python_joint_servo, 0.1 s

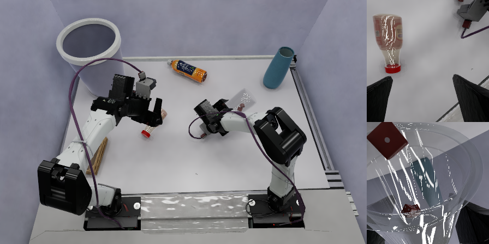R joints 40 109 63 -22 47 -91, 388 -178 81, 66 -42 -63, 71 62 34, 78. L joints -16 77 63 -39 22 3, 294 157 185, 44 -52 -73, -52 -81 26, 86. Camera -171 49 956, 50 -1 -87, -2 -100 0
right.servo_j([0.696, 1.909, 1.093, -0.377, 0.822, -1.593])
right.gripper.move(0.078)
left.servo_j([-0.283, 1.337, 1.108, -0.689, 0.388, 0.058])
left.gripper.move(0.086)

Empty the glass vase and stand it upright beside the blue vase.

right.servo_j([0.726, 1.983, 1.253, -0.672, 1.021, -1.602])
right.gripper.move(0.037)
left.servo_j([-0.328, 1.558, 1.294, -0.819, 0.221, 0.147])
